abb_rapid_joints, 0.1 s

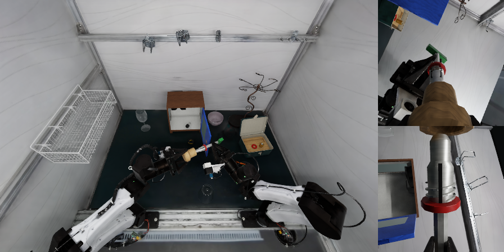R joints 47 70 17 68 9 -93, 262 -62 270, 76 59 27, -22 -15 96, 12. L joints -35 43 26 17 29 -115, 203 71 281, 45 -89 0, 38 19 91, 54. Camera -130 65 883, 64 -1 -77, -1 -100 1
T_ROB_R: MoveAbsJ [46.9,69.9,17.1,68.0,9.5,-93.2], vmax, fine, tool0;
T_ROB_R: g_MoveTo 11.8;
T_ROB_L: MoveAbsJ [-34.6,43.3,25.5,17.4,29.0,-114.7], vmax, fine, tool0;
T_ROB_L: g_MoveTo 53.5;

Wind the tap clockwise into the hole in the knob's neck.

T_ROB_R: MoveAbsJ [46.9,70.0,17.2,68.7,9.5,-93.1], vmax, fine, tool0;
T_ROB_R: g_MoveTo 0.0;
T_ROB_L: g_MoveTo 12.4;
